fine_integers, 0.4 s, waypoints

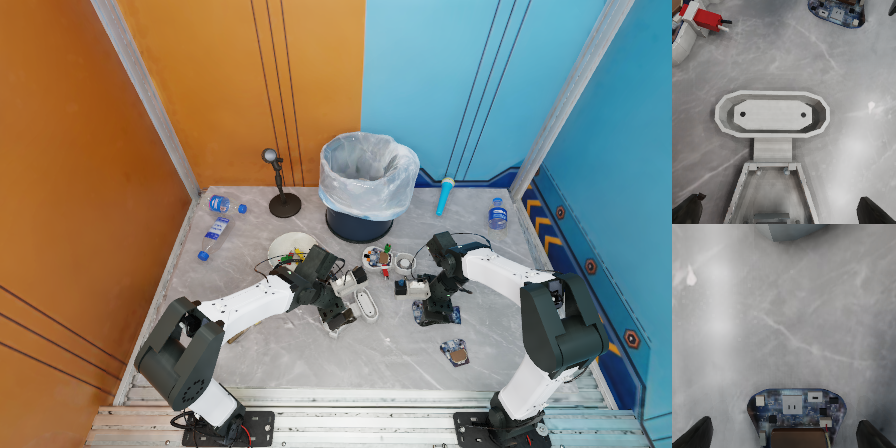R 275 -165 37, -7 31 -95, 100 -1 -7, 83. L 268 40 79, 18 -54 -82, -93 -38 4, 89. Camera -123 51 882, 63 1 -77, 1 -100 -1
27452,-16509,3676,-20380,-19995,-2525,8326,26768,4037,7867,22406,-14869,6703,8924

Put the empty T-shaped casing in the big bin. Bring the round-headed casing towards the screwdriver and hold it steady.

36351,-14913,11755,-18675,-17044,-7911,8322,27115,4184,7054,22840,-14902,7005,9001
